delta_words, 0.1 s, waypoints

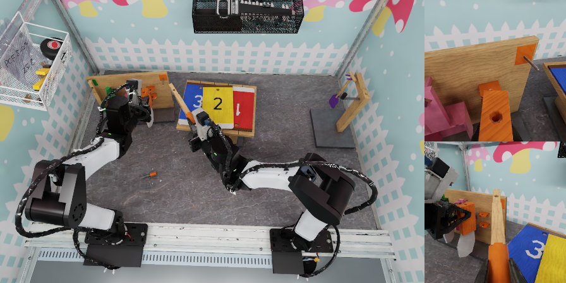R -64 687 459, -53 1 85, 85 0 53, 19. L -242 732 581, 18 32 93, 98 -1 -19, 20. Camera 922, 0 87 48, 100 0 0

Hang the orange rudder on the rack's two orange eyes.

R right 0 ccw 1 close 19 L left 4 up 15 away 9 tipaway 3 ccw 2 close 20
